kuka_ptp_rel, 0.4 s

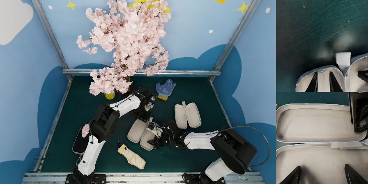R joints 44 90 27 17 -16 -16, 239 -46 18, 33 63 -70, 88 -47 -2, 79. L joints -37 129 101 -54 11 -1, 345 -3 25, -2 -24 -97, -59 -78 20, 19. Camera -122 67 891, 63 -3 -78, -1 -100 3

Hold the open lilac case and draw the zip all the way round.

R: GRIP(79.5)
L: PTP_REL {A1 -0.15, A2 0.85, A3 0.64, A4 -1.07, A5 3.26, A6 14.84}
L: GRIP(13.4)
